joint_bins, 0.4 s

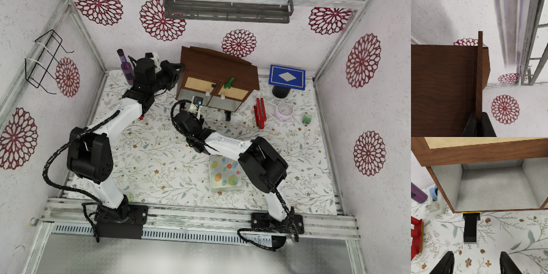R joints 51 118 78 6 32 46, 410 75 127, 87 23 -44, 4 -92 -40, 46. L joints -15 103 79 11 19 -73, 512 99 289, 80 -57 -19, 1 -30 95, 6. Camera -122 -21 935, 46 1 -89, 5 -100 1

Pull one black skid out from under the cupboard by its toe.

129 133 136 126 129 128 127 120 133 148 112 120 134 0
